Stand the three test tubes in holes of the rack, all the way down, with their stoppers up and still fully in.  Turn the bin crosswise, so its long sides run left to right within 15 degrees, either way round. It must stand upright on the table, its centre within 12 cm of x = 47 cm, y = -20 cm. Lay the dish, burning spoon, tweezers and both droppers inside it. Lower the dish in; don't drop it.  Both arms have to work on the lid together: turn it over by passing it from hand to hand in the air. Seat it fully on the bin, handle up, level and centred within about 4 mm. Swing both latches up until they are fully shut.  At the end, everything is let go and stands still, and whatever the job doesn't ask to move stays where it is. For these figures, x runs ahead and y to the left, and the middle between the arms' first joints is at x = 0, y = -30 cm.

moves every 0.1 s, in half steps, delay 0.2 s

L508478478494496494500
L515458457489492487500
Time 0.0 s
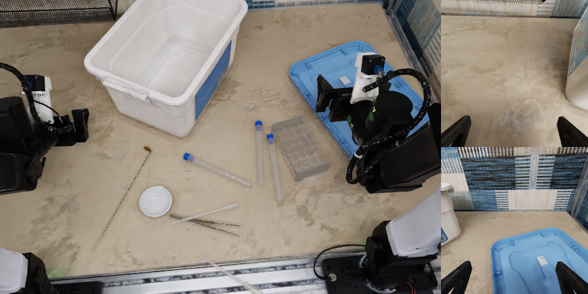C560 R559646380485510598599502514094 L410665370506551586600492498094

L520436441487488483500
L525434434485486481500
L525456428476484476500
L525466428470482476500
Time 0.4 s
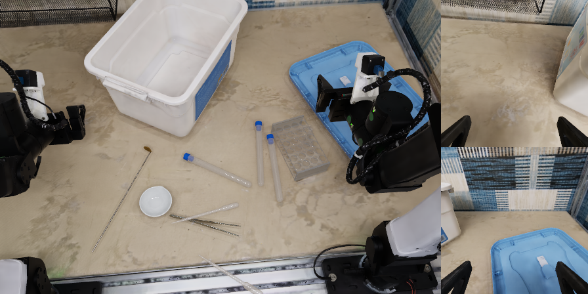C560 R559646380485510598599502514094 L411658367505551586599489500094

L528454440468476474500
L534440446468470472500
L537438461468464472460
L536446466466458474460
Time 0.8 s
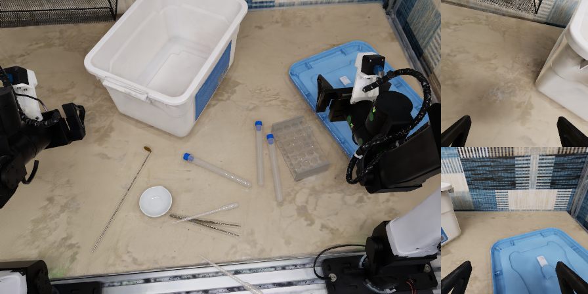C560 R559646380485510598599502514094 L417647356506559581597478510094

L533456480464452475472
L531462492464448477491
L528466506465444480495
L527466512467442484500
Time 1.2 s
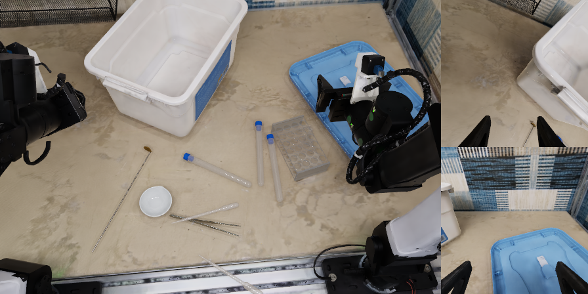C560 R559646380485510598599502514094 L427635355504568573591467526049

L529466522471442486500
L528466526471442488500
L524470526473444488500
L524472524473448490500
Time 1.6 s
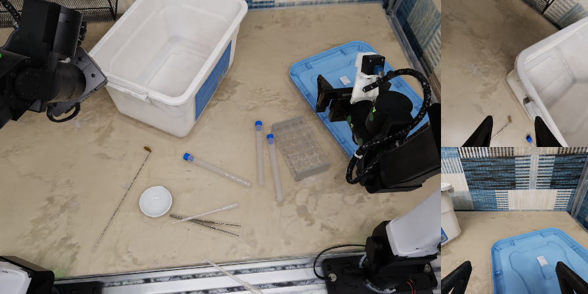C560 R559646380485510598599502514094 L435628361495578562579464551046

L521476516472452492500
L517480509472456494500
L505492492478468498500
L501496486478472502500
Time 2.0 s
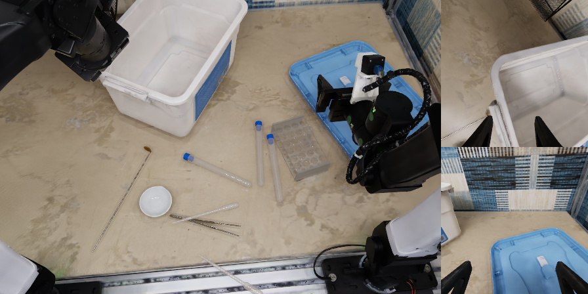C560 R559646380485510598599502514094 L443622370490585552562464570046

L499496484478474502500
L504492494482478503500
L499510488480482505500
L493522479477486508500
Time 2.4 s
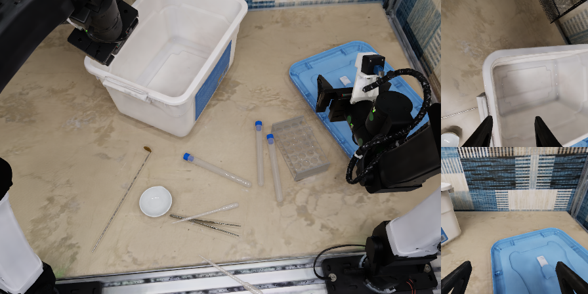C560 R559646380485510598599502514094 L446620373487588545552467579046

L493526479477490508500
L495524484479492509500
L495522484481492507500
L497520486481494507500
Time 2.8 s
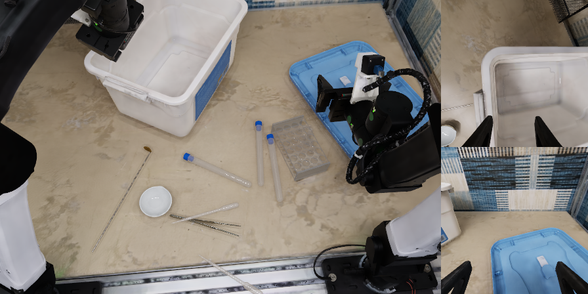C560 R559646380485510598599502514094 L447622374484591538545473585046

L497520484484494505500
L495514482486496505500
L493510479488498505500
L495506480490498503500
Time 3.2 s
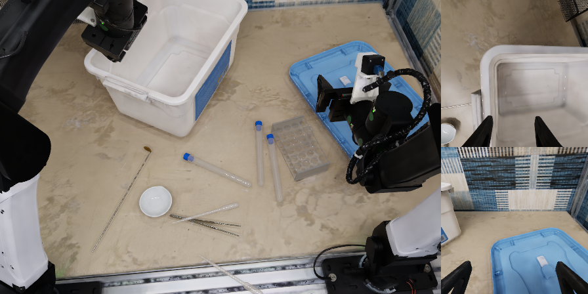C560 R559646380485510598599502514094 L448624375482592534543477587046

L495506484490500503500
L497506484490500503500
L497506486492500503500
L499506490494500502500
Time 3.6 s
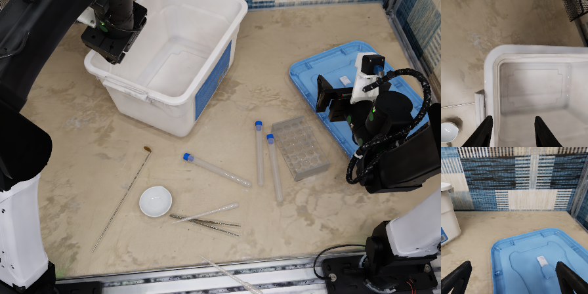C560 R559646380485510598599502514094 L447624374481593532543479588046

L501504492
L500502496
hold
hold
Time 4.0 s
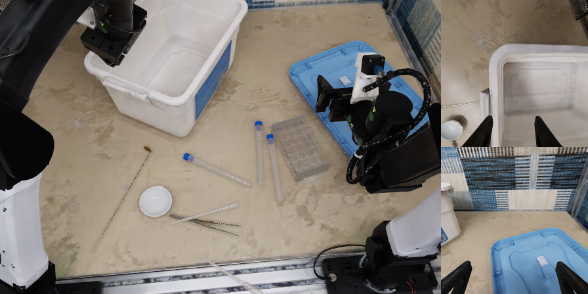C560 R559646380485510598599502514094 L447625373480593530543481588046

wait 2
L504526502494500502500
L504548504488500505500
L504548502486500505500
L502546498486500505500
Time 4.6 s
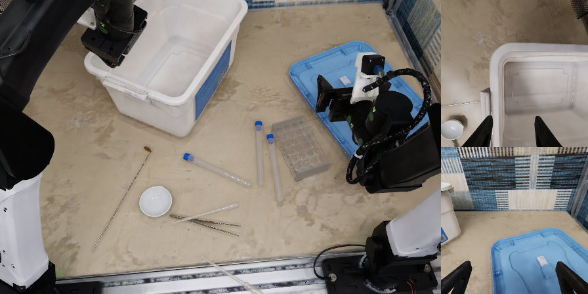C560 R559646380485510598599502514094 L447626373480594528543483589046

L498538494488498503500
L493528483490498503500
L490526477488500503500
L488524477490500503500
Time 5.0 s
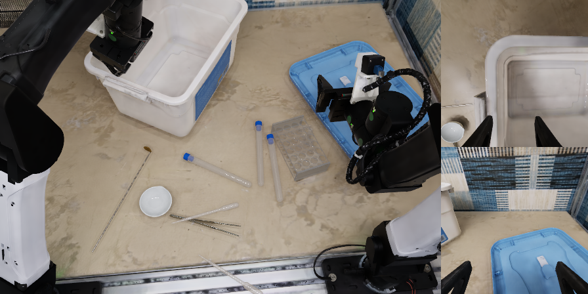C560 R559646380485510598599502514094 L448632373477595522543490590046

L489514481494500502500
L488516477492500501500
L488522475490500503500
L486526473488500505500
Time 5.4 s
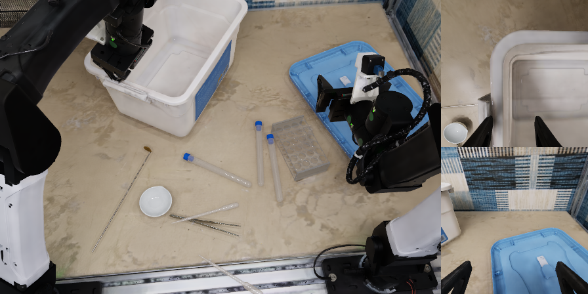C560 R559646380485510598599502514094 L447635371477595520543492590046

L486530473486500505500
L486534473484500505500
L488532477486500505500
L489530479486500505500
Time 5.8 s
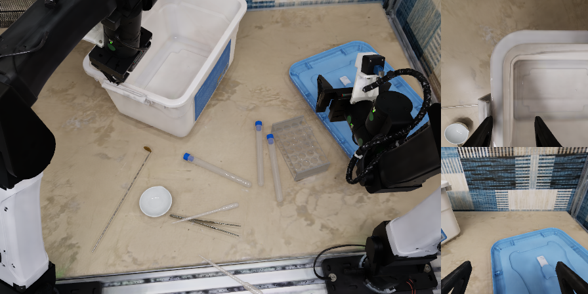C560 R559646380485510598599502514094 L447635370477595520543492590046

L489530481486500505500
L489530481486500505500
L489530481486500505500
L489530481486500505500
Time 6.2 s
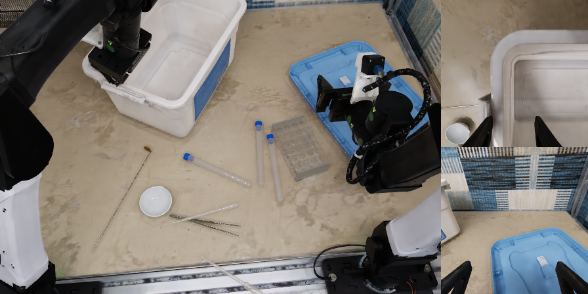C560 R559646380485510598599502514094 L446635369477595520543492590046

L489530481486500505500
L489530481486500505500
L491520483488498503500
L491512485490498503500
L491506485490498503500
L491502485490496503500
L491508483488496503500
L493508487490498503500
L493508489492498501500
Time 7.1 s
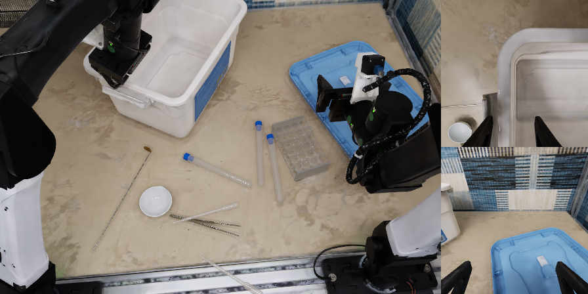C560 R559646380485510598599502514094 L446636369476595518543494590046

L492510493
L494512496
L494514498
L494514498
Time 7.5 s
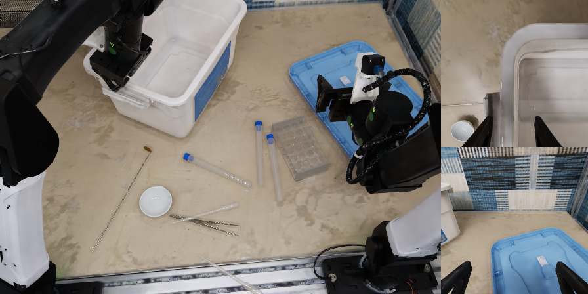C560 R559646380485510598599502514094 L446637368475596514543497590046

L494512498
L494508498
L492506497
L492506497
